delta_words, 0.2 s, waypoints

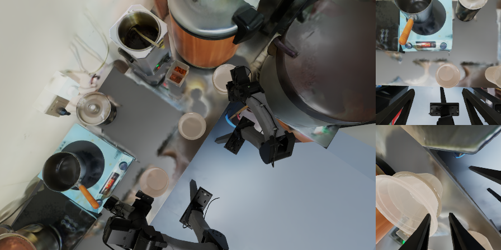R 223 944 296, -6 96 28, 20 29 -94, 36. L -207 752 -205, -38 89 25, 54 -1 84, 92. Camera 1055, 0 99 13, 100 0 0

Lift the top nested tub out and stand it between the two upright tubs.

R left 2 down 3 away 7 tipaway 1 ccw 1 tipleft 1 close 29 L right 0 open 1
